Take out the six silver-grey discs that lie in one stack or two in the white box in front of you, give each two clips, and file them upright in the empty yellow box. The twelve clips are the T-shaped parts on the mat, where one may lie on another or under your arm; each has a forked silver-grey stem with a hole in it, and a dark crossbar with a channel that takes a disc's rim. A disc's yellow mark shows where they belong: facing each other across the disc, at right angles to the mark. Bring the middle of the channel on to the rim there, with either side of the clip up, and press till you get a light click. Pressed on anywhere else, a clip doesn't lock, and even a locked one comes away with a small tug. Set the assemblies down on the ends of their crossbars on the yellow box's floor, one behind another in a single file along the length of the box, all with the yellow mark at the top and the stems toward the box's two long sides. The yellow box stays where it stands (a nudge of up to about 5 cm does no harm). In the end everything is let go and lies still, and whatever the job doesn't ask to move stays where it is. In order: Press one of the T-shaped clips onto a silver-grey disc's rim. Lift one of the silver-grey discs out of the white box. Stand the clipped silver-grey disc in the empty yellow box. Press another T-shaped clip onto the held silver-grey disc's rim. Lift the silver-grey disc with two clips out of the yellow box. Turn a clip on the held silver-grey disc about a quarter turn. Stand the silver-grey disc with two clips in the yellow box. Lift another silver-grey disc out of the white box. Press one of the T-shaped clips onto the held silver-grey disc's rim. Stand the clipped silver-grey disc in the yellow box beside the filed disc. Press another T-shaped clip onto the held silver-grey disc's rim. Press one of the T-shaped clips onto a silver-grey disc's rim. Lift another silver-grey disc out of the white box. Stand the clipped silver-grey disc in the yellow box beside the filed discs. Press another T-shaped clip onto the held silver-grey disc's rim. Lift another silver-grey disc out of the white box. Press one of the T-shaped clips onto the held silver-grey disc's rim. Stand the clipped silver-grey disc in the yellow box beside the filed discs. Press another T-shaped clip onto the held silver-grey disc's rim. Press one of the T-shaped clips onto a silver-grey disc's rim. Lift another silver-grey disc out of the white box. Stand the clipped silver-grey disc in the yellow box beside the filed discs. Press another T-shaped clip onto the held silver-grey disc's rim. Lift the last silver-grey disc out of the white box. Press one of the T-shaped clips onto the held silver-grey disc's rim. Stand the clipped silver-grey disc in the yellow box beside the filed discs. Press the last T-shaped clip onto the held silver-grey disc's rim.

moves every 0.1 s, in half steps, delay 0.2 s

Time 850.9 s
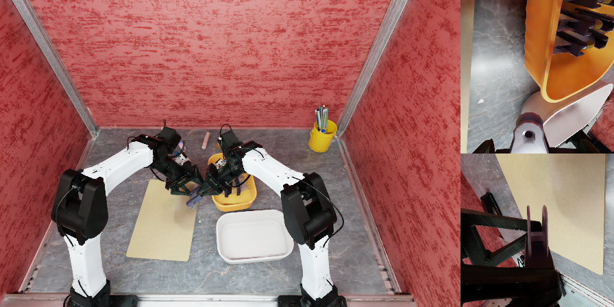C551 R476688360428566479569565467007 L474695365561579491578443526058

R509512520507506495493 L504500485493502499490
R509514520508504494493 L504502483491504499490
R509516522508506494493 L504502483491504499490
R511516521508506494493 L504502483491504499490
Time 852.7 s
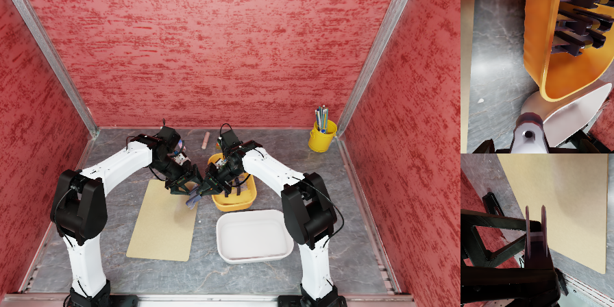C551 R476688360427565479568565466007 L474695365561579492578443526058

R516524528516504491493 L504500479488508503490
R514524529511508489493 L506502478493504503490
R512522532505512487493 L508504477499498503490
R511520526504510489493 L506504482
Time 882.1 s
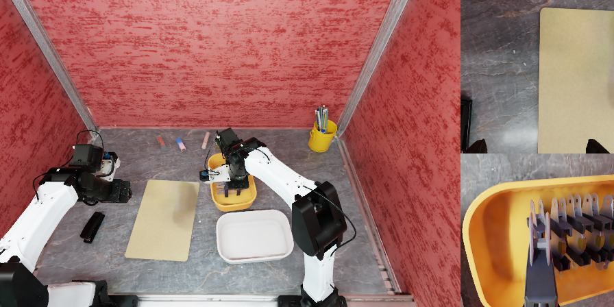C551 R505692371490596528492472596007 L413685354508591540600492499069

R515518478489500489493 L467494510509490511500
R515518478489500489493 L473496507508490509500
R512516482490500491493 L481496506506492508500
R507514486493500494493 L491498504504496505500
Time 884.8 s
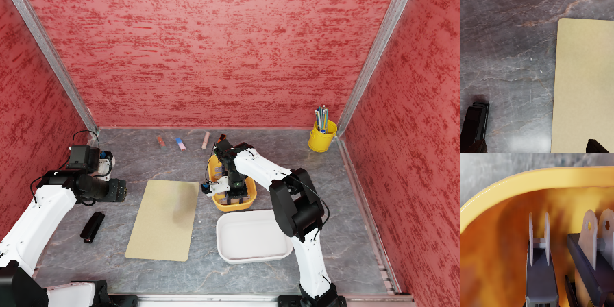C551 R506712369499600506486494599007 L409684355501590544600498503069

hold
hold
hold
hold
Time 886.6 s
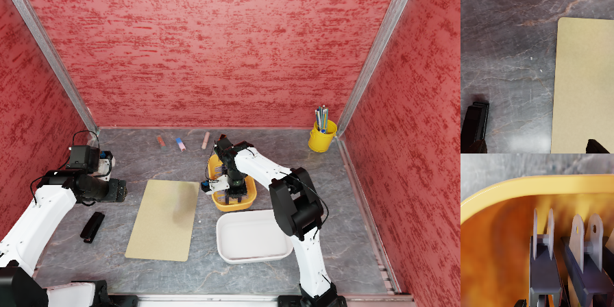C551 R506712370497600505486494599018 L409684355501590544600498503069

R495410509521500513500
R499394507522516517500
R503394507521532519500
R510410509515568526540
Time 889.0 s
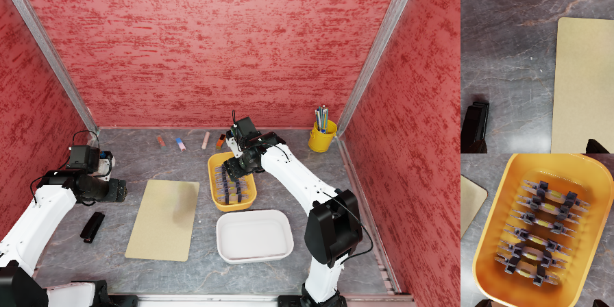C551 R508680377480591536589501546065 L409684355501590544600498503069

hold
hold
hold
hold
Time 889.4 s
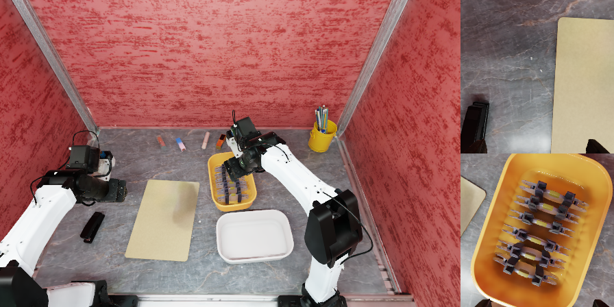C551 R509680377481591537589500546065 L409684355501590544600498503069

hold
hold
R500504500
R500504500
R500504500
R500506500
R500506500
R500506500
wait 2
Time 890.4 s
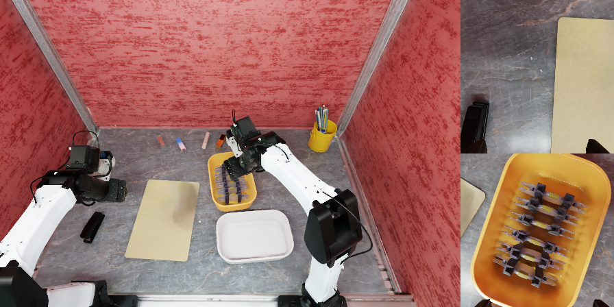C551 R508680377481591537589500546065 L409684355501590544600498503069

hold
hold
hold
hold
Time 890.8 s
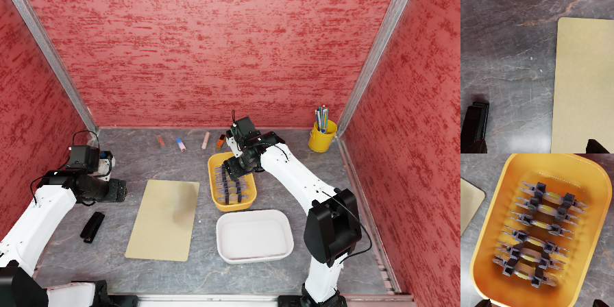C551 R508681377481591537589500546065 L409684355501590544600498503069

done
